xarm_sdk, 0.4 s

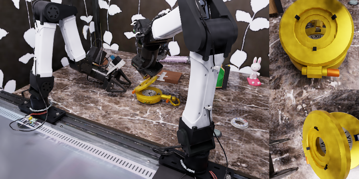R 255 -15 126, 42 33 -84, -13 -90 -42, 0. L 275 84 45, 20 -92 -34, -98 -20 -2, 62. Camera -500 -400 527, 76 44 -48, 49 -87 -1
right.set_servo_cartesian([255.3, -14.6, 125.7, -153.6, -19.6, -17.7])
right.set_gripper_position(0)
left.set_servo_cartesian([275.1, 84.2, 44.7, -176.4, -70.3, -81.8])
left.set_gripper_position(557)

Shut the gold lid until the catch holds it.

right.set_servo_cartesian([257.5, -14.7, 130.3, -165.9, -0.5, -20.5])
left.set_gripper_position(559)
